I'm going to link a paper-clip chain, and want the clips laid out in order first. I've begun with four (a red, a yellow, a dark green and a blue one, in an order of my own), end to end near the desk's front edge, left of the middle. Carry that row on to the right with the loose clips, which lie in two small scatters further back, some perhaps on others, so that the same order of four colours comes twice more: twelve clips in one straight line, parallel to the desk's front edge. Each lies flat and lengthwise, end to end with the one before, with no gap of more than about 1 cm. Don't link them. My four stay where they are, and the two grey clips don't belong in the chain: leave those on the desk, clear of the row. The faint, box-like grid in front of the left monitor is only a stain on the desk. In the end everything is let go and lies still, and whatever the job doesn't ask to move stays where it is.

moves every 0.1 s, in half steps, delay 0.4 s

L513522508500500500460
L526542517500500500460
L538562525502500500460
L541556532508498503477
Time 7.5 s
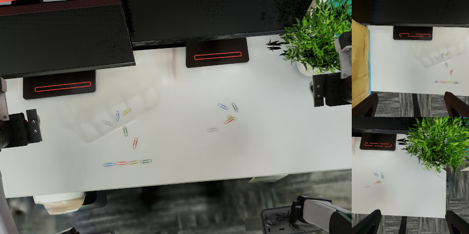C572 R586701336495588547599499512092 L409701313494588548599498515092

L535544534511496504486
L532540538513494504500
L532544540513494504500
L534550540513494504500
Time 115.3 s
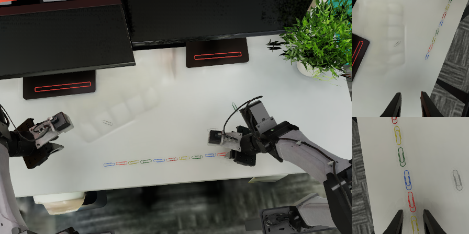C572 R534774312455589500515507599030 L423732308544587523548499413028

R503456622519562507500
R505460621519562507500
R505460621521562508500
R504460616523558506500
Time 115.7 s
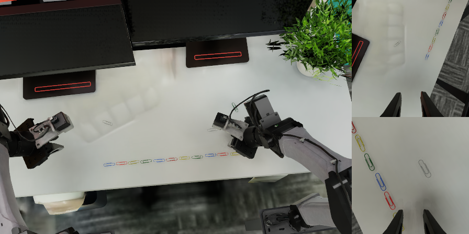C572 R538772321459591512542507590030 L423732308544587523548499413028

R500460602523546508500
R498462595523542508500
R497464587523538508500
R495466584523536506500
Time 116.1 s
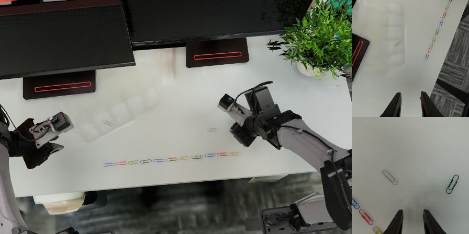C572 R540773331467591523566505575030 L423732308544587523548499413028

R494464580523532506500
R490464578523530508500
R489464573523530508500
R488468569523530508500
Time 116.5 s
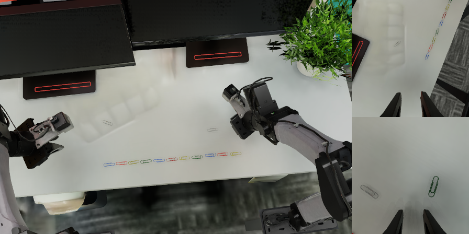C572 R542775337473592528578504562030 L423732308544587523548499413028

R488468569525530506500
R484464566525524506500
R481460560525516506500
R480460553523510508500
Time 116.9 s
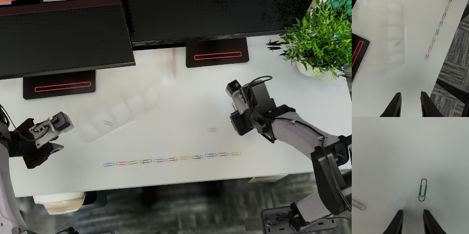C572 R544777340478592532586503551030 L423732308544587523548499413028

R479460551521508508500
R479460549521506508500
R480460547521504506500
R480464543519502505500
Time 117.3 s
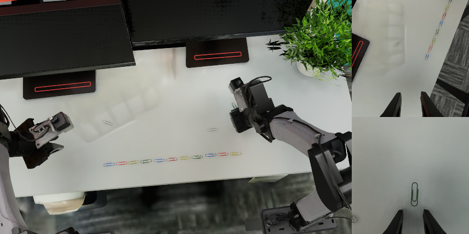C572 R545778342482592535590502543030 L423732308544587523548499413028

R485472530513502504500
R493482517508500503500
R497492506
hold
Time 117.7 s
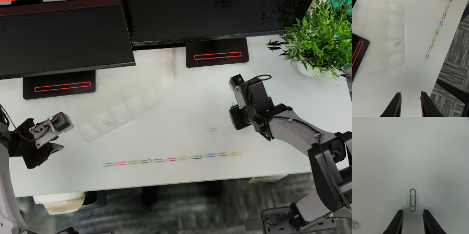C572 R544776345481590540591501541030 L423732308544587523548499413028

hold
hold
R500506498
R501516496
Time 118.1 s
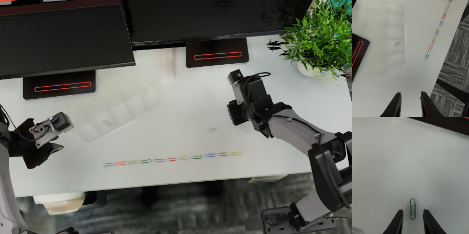C572 R542773348480588544592501540030 L423732308544587523548499413028

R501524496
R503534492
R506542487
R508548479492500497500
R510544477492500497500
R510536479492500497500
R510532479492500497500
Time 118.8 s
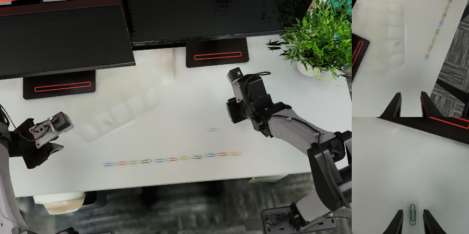C572 R541773351479586547592501540030 L423732308544587523548499413028

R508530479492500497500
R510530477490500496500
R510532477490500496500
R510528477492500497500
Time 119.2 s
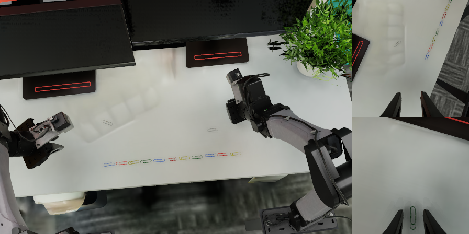C572 R541775351479586547592501540030 L423732308544587523548499413028

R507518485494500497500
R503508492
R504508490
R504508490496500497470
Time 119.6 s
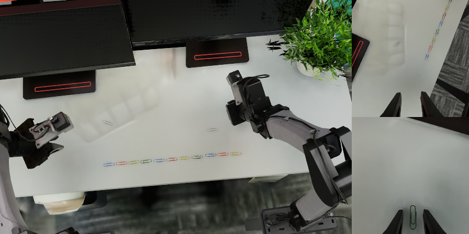C572 R542777349479587546592501540030 L423732308544587523548499413028

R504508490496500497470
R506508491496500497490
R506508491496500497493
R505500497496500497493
